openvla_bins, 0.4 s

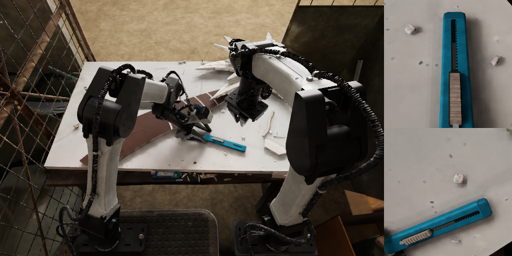R 146 -20 732, 1 56 83, 70 59 -41, 16. L 46 24 813, 81 52 26, -34 79 -51, 43. Camera 705, -1 -55 -84

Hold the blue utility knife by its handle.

128 128 128 128 128 128 41 128 124 123 130 127 126 0
